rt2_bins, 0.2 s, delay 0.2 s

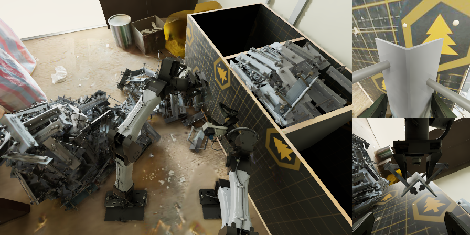R 273 -180 349, 87 47 14, 5 -37 93, 90. L 384 -135 379, 20 -91 -36, 1 -37 93, 56. Camera -166 0 964, 56 -2 -83, -2 -100 1

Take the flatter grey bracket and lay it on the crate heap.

0 128 128 128 128 127 128 5 128 128 128 128 128 128 214
